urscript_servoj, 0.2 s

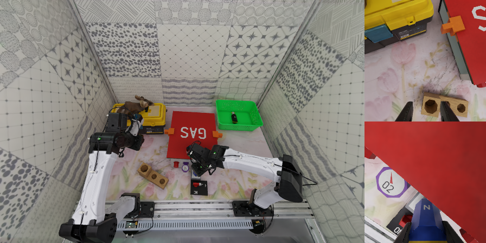R joints 62 90 68 -54 5 23, 171 -22 116, 19 19 -96, 61 -80 -4, 36. L joints -2 62 79 -73 9 15, 248 270 282, 54 -20 -82, -34 -94 0, 33. Camera -132 80 886, 63 -2 -77, -1 -100 2
servoj([1.0791, 1.5624, 1.1917, -0.9364, 0.0886, 0.4093]) # right
rq_move(155) # right
servoj([-0.0401, 1.0795, 1.3798, -1.2691, 0.1614, 0.2571]) # left
rq_move(162) # left

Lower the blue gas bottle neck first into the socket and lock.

servoj([1.1175, 1.5886, 1.2113, -0.9825, 0.1711, 0.7286]) # right
rq_move(255) # right
rq_move(160) # left
